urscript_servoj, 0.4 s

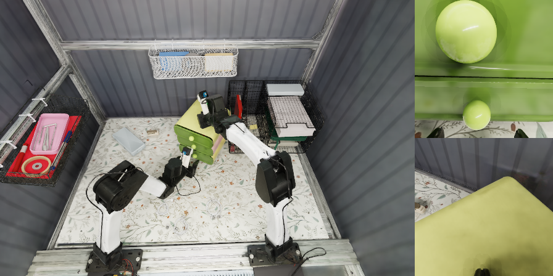R joints 24 115 105 -21 1 0, 533 -45 242, 76 36 -53, 43 -90 1, 0. L joints -37 120 48 51 -7 -2, 419 15 44, 81 -46 -36, -49 -87 0, 53. Camera -115 -48 877, 63 -2 -78, -3 -100 0
servoj([0.4181, 2.0077, 1.8278, -0.3697, 0.0158, -0.0059]) # right
rq_move(255) # right
servoj([-0.6479, 2.0912, 0.8336, 0.8862, -0.1275, -0.0335]) # left
rq_move(104) # left

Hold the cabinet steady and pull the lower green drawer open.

servoj([0.4188, 2.0234, 1.8286, -0.3993, 0.0099, -0.0112]) # right
rq_move(253) # right
servoj([-0.6379, 2.1084, 0.8340, 0.9162, -0.1139, -0.0154]) # left
rq_move(103) # left
